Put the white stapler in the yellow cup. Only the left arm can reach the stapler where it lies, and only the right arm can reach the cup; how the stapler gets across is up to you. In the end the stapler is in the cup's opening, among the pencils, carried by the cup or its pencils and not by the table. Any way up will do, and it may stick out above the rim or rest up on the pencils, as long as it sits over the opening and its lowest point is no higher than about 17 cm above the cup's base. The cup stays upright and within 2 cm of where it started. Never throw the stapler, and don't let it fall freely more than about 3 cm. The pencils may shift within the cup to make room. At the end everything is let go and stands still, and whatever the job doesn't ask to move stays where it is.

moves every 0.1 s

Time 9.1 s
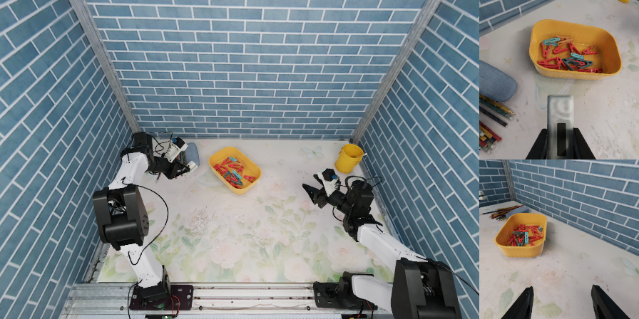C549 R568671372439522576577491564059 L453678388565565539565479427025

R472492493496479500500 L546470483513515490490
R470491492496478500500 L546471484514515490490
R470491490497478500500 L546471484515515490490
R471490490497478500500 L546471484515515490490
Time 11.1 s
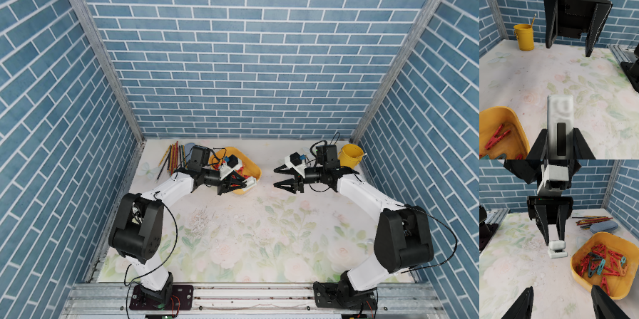C549 R534663367404528509509500600059 L510672366594533505509492401025

R489497493497492502500 L512483495505505494490
R490497494497493502500 L511484495505505495490
R490497494497493502500 L511485495505505495490
R490498494497493502500 L511487495504505495490
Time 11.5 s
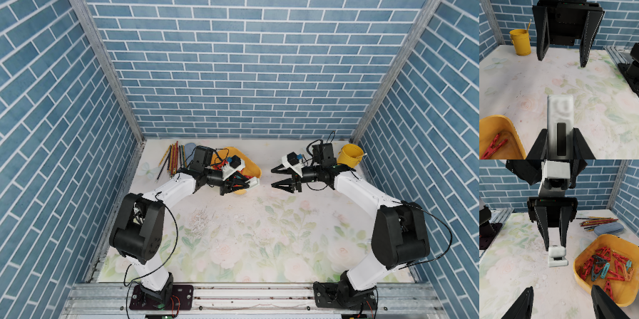C549 R532663367404528505505500600059 L512670365595531503505494400025

R492497494497494502500 L508487497504504495490
R494497494497495502500 L506488498503503496490
R496497494497496502500 L503489498503502496490
R496496495498496502500 L503489498503502497490
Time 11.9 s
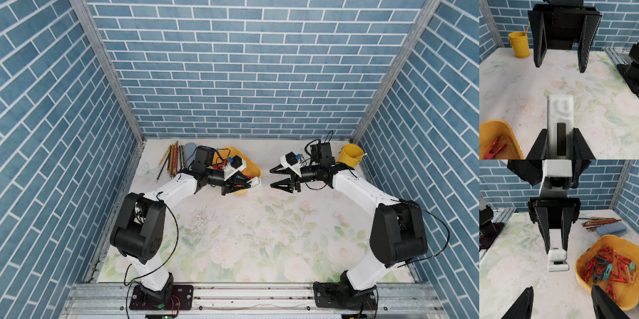C549 R531663366404529503503500600059 L513670365595530502504494400025

R496496495498496502500 L503489498503502497490
R496496495498496502500 L503489498502502497490
R497498495498497502500 L502490498502502497490
R498499496498498501500 L502491498502502498490
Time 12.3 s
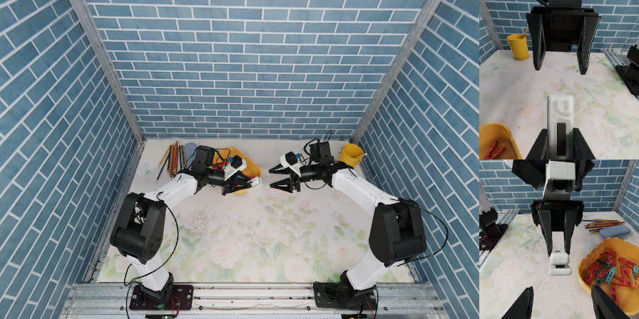C549 R530662366404527500501501600059 L514669365596529501503495400025

R499500498 L501492499
L500494500
L500494501
L500494501
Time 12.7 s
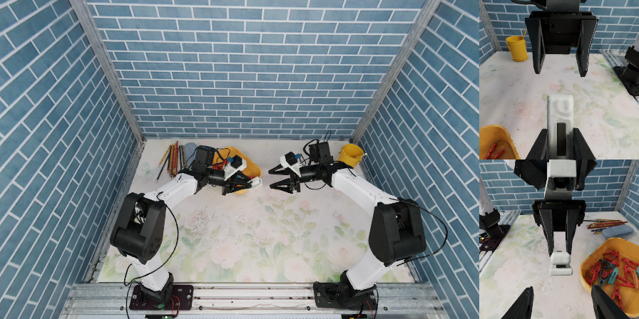C549 R530662365404527499500503600059 L514669364596528500502495400025

L500495501
L500497500
hold
hold
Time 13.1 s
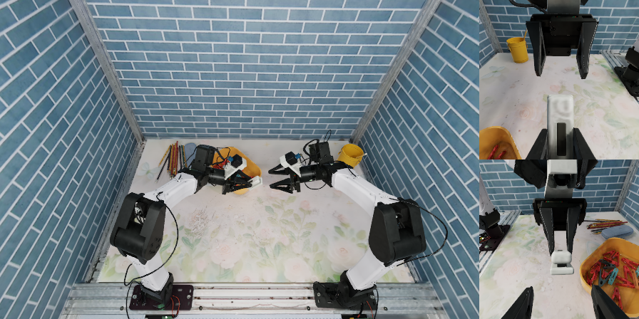C549 R530662365404527499500503600059 L514668365596528501502495400025

hold
R493501501
R487502501
R483503501
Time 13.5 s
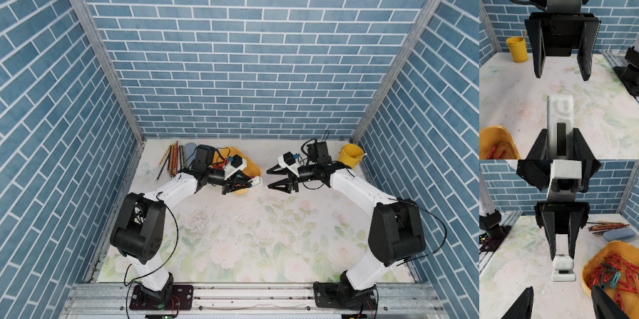C549 R527661364403526497498501600059 L514668364596528500502495400025

R486506503499502500500
R490509505498504499500
R492512505498504499500
R492512505498504498500
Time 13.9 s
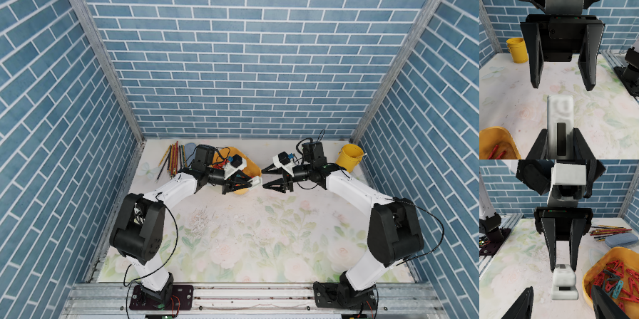C549 R523661364403525497497501600059 L514667364596528501502496400025

R492511505498504498500
R493511504498504498500
R496511504498504498500
R499511504498504498500
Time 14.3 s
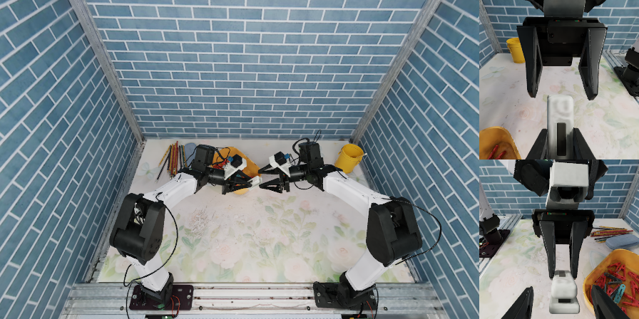C549 R521661364403524497497501600059 L514667364596528501502496400025

R501511504498504498500
R502511503498504498500
R502511503498503498500
R502511503498503498500
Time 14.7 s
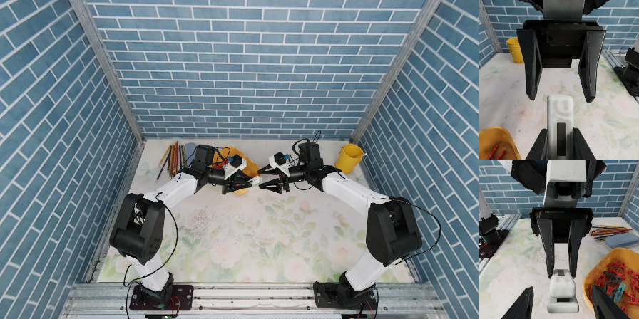C549 R521662365403525498499502600059 L514667364596528501502496400025

R501508503499503498500
R501506502
R501502501
R500500501
